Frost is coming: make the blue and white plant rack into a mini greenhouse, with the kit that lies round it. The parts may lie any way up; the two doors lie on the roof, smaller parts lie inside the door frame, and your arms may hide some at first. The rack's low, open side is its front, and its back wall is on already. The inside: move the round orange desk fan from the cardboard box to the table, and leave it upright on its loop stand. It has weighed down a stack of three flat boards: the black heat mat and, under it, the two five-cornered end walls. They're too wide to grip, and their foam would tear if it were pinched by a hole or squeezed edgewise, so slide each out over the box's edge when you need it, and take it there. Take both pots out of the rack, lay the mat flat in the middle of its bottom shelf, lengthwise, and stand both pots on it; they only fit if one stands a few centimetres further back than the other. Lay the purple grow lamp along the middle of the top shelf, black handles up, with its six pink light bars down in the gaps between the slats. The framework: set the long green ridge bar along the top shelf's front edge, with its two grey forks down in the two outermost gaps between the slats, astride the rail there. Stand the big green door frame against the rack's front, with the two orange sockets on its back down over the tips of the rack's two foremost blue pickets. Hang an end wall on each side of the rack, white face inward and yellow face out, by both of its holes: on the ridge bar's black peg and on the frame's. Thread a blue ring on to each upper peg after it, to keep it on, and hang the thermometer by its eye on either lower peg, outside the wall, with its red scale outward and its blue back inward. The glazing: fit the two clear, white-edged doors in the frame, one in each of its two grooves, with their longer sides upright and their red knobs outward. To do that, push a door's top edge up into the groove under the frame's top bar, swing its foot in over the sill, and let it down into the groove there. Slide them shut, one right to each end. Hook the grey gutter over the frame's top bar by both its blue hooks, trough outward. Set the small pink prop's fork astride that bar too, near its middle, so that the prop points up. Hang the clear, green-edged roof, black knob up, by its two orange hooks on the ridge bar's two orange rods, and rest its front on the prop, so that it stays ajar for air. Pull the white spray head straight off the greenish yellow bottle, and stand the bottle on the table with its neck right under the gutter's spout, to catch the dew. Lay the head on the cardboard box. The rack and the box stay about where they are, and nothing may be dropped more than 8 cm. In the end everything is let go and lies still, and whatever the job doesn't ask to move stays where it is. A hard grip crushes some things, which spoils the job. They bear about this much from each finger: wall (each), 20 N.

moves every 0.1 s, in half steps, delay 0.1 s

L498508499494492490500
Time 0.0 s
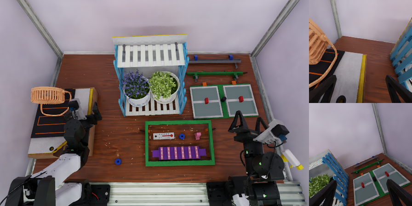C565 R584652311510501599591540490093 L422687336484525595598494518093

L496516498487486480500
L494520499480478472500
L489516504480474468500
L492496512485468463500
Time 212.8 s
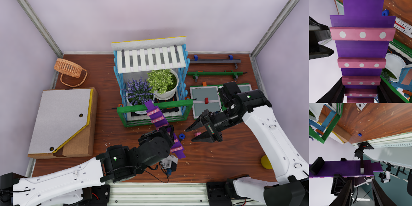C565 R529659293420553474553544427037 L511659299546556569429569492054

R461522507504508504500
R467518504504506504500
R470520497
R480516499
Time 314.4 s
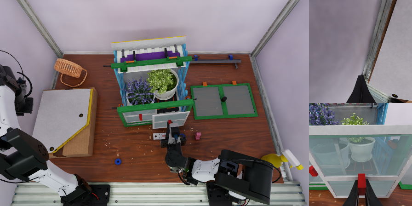C565 R516690316488511599599502511012 L360678319457590492589544515000

R484542510489492495490
R481528515490492497490
R481522520490492497490
R483522521491494496490
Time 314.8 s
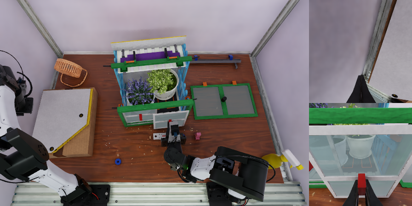C565 R517695319489515598599500511012 L360678319457590492589544515000

R482516518493494496490
R482512514495494497490
R484508514496496500490
R486506515
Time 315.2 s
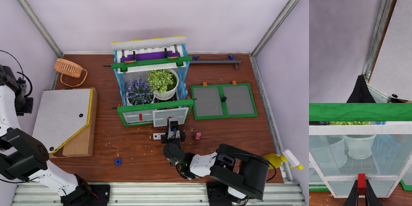C565 R517695321489518598599500511012 L360678319457590492589544515000

R485502517496498503490
R484504510
R484504505
R484506501497494501490
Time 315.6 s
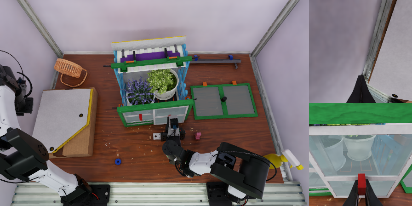C565 R517695324491518598600501509012 L360678319457590492589544515000

R486506502497494501490
R484504501
R486504502
R487502503
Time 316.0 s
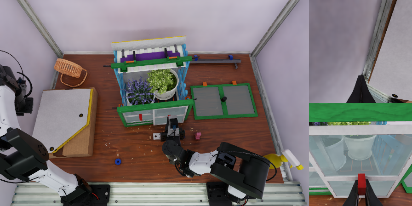C565 R516695324490519598599501510012 L360678319457590492589544515000

R491504500
R496506500
R498506499
R500504500
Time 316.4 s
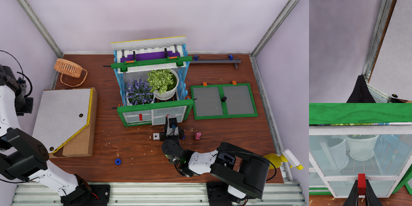C565 R515695324488519597599502512012 L360678319457590492589544515000

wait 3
R500496500501500498490
R500492500500500496490
R500484500501500498490
R502476501
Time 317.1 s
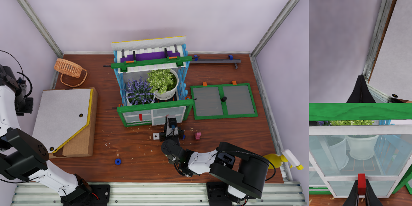C565 R514696324488520597599501512012 L360678319457590492589544515000

R502474501
R500472500
R500476500
R502482501
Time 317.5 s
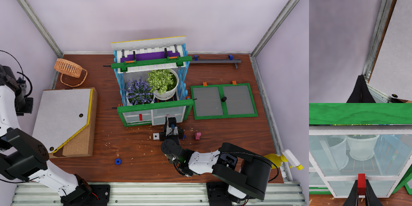C565 R514695324488520597599500512012 L360678319457590492589544515000

R502482501
R500480500
R500482500
R502488501
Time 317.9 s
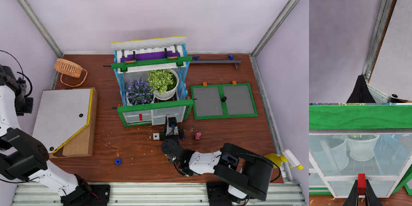C565 R514693324488520597599501512012 L360678319457590492589544515000

R502496501
hold
hold
hold
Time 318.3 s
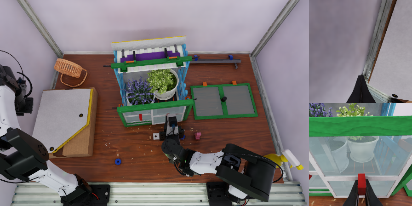C565 R514692324488519597599501512012 L360678319457590492589544515000

R501490503505500503490
R500480504513500506490
R499486506513502504490
R502498505510502503490
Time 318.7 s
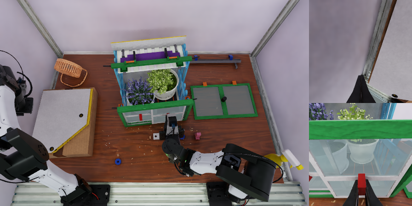C565 R514691325488517598599500513012 L360678319457590492589544515000

R503506504509502504490
R505508503507502504490
R506508501505502503490
R507506499
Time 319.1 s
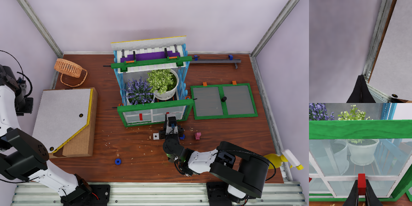C565 R514691325488514598599500512012 L360678319457590492589544515000

R505506498
R505506498
R507506499
R508506497
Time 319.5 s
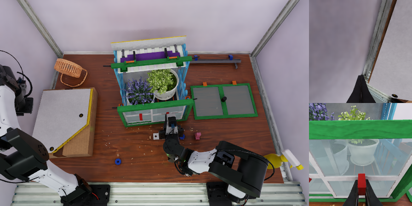C565 R514691326488514598599500513012 L360678319457590492589544515000

R505506498
R505504498
R504504500
R503504499
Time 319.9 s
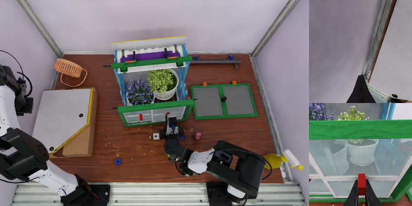C565 R514692325488512598599501512012 L360678319457590492589544515000

R503504499
hold
hold
hold
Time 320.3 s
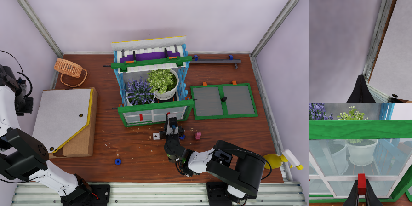C565 R515692325488512599599501512012 L360678319457590492589544515000

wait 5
R498502499498500499514
R498502499498500499511
R500502500499500497509
hold
hold
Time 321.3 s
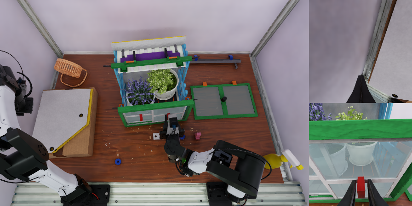C565 R515692325489512599599502511022 L360678319457590492589544515000

hold
hold
hold
hold
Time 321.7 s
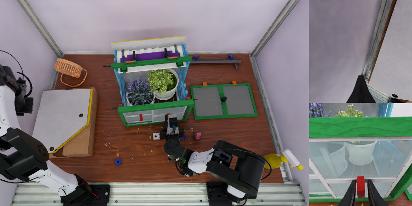C565 R515692325489513599599501511022 L360678319457590492589544515000

hold
hold
hold
hold
hold
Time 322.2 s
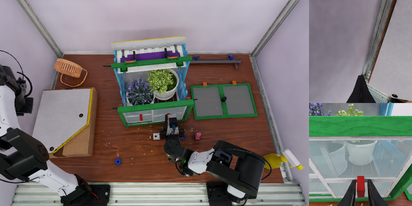C565 R515692325489513599599500511022 L360678319457590492589544515000

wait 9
R496496503503498504500
R493494505504496506500
R493498505504496504500
R496508509
R501514507
R502514505499502497500
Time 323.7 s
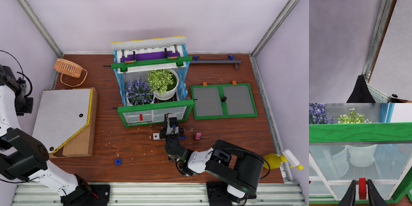C565 R514691326488511599599502512022 L360678319457590492589544515000

R504508497500500500500
R506508492
R514510494
R521512497
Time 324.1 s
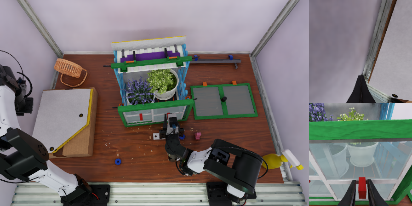C565 R515691326488510599599502512022 L360678319457590492589544515000

R525514499
R523512498
R525512499
R527512500497500496500
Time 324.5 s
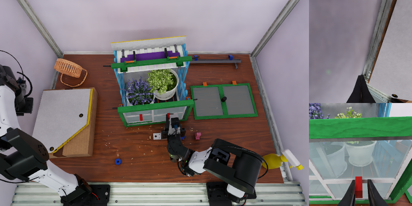C565 R516692326487510599599502512022 L360678319457590492589544515000

R524510501
R518508500
R513506497
R513506497
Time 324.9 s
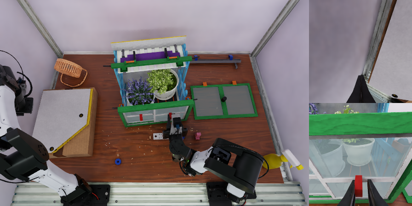C565 R518693326488511599599502512022 L360678319457590492589544515000

R513506497
R513506497
R510506498
R507504499
R505502498
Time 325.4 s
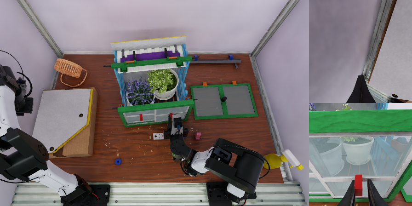C565 R519693326487512599599501513022 L360678319457590492589544515000

R504502500
R504502500
R504502500
R504502500
R504502500
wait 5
R505500489501504498500 L496510509505500503500
R508500479501508498500 L490522515508500506500
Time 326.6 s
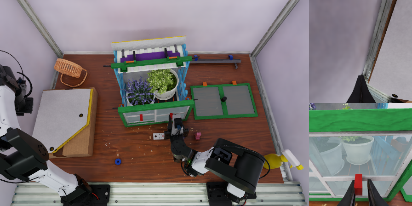C565 R519693326487512598599501513022 L360678319457590493589544515000

R504500469499508497500 L490534515506500505500
R505500467499508497500 L493536514506500505500
R507498459499506497530 L492532512506500505500
R508498453499504497530 L494534508504500504500
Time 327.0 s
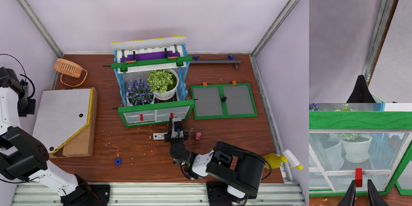C565 R520694323489512599599500511022 L360683320456590493588544515000

R493498445498494495516 L497536501504500502500
R479494443498486495500 L501536498500500500500
R465496454498478490500 L501524498
R458498464498472486500 L502512501
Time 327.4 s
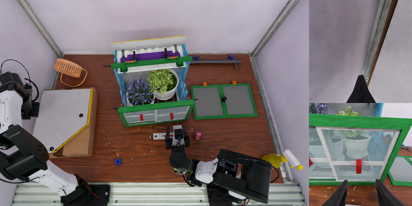C565 R521693314489512599599496512051 L360689319457590493589544515000

R452500472498468481500 L502506501
R444502473499462479500 L504504497500500500500
R434498467499454475500
R426498459502448470500
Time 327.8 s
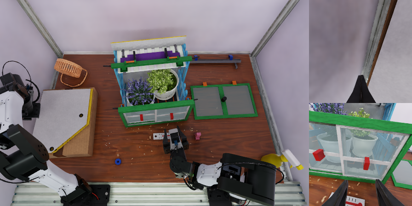C565 R517693311480513597597487522051 L360691319457590493589544515000

R421492457505446467500
R419492456509444464500
R418492457513444464500
R416488458516444463500
